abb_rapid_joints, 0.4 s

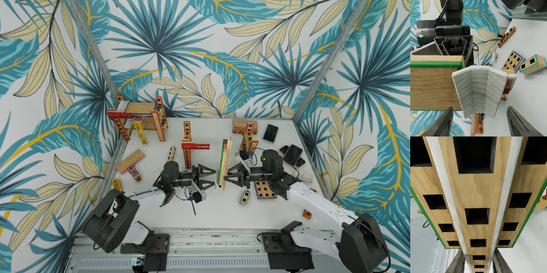R joints 27 66 37 5 -56 1, 215 -40 227, 8 97 -22, 92 -16 -37, 31. L joints -31 80 24 50 54 74, 219 19 192, 9 -99 -6, -37 3 -93, 65. Camera -114 65 896, 62 -2 -78, -1 -100 2
T_ROB_R: MoveAbsJ [27.4,65.6,36.8,5.4,-55.5,1.2], vmax, fine, tool0;
T_ROB_R: g_MoveTo 31.1;
T_ROB_L: MoveAbsJ [-30.6,80.0,23.8,50.5,54.3,74.2], vmax, fine, tool0;
T_ROB_L: g_MoveTo 64.6;

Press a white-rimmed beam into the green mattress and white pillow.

T_ROB_R: MoveAbsJ [27.4,65.6,36.8,5.1,-55.5,1.0], vmax, fine, tool0;
T_ROB_R: g_MoveTo 0.0;
T_ROB_L: MoveAbsJ [-31.1,80.0,23.8,50.5,53.7,74.1], vmax, fine, tool0;
T_ROB_L: g_MoveTo 65.5;
